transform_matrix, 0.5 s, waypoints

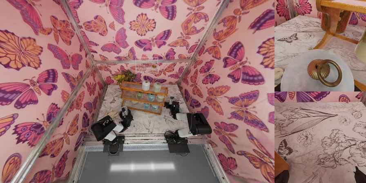R 374 -311 80, 89 -7 -44, -7 -100 2, 94. L 274 218 81, 93 26 -25, 28 -96 4, 75. Camera -114 70 893, 63 0 -77, -1 -100 -1
right matrix: 0.442 -0.072 0.894 0.374 -0.012 -0.997 -0.075 -0.311 0.897 0.023 -0.441 0.080; gripper: 0.094
left matrix: 0.230 0.279 0.932 0.274 0.107 -0.959 0.261 0.218 0.967 0.040 -0.251 0.081; gripper: 0.075

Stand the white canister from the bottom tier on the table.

right matrix: 0.441 -0.072 0.894 0.374 -0.012 -0.997 -0.075 -0.311 0.897 0.023 -0.441 0.080
left matrix: 0.288 0.327 0.900 0.264 0.081 -0.945 0.317 0.235 0.954 -0.018 -0.298 0.050; gripper: 0.058
